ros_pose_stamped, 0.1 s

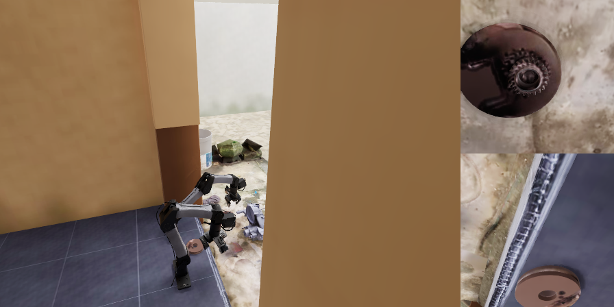R 184 -148 272, -8 21 -97, -94 -35 1, 92. L 479 368 123, 0 17 -99, 99 17 3, 66. Camera -87 -1275 1357, 29 86 -42, 95 -32 0
right_pose: {position: {x: 0.1841, y: -0.1484, z: 0.2716}, orientation: {x: -0.815, y: 0.568, z: 0.094, w: 0.061}}
right_gripper: {position: 0.0918}
left_pose: {position: {x: 0.4786, y: 0.3680, z: 0.1226}, orientation: {x: -0.641, y: -0.763, z: -0.064, w: 0.056}}
left_gripper: {position: 0.0656}

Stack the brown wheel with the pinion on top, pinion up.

right_pose: {position: {x: 0.1817, y: -0.1486, z: 0.2757}, orientation: {x: -0.817, y: 0.566, z: 0.091, w: 0.063}}
right_gripper: {position: 0.0920}
left_pose: {position: {x: 0.4672, y: 0.3764, z: 0.1263}, orientation: {x: -0.641, y: -0.762, z: -0.056, w: 0.071}}
left_gripper: {position: 0.0650}
